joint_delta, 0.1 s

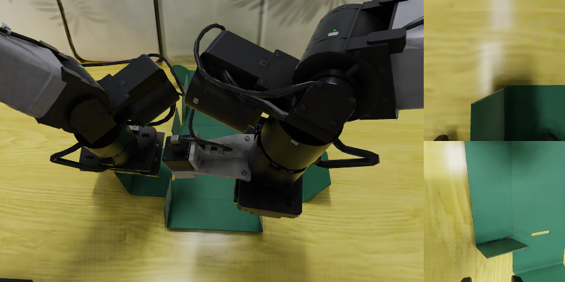R joints 68 80 56 -52 11 -20, 129 -59 114, 26 16 -95, 97 -6 25, 30. L joints -49 91 41 -22 -21 -45, 244 133 24, 46 3 -89, -1 -100 -4, 71. Camera -148 -21 514, 67 3 -75, 5 -100 0

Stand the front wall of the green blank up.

R500501500500500500501 L501508474529492500501
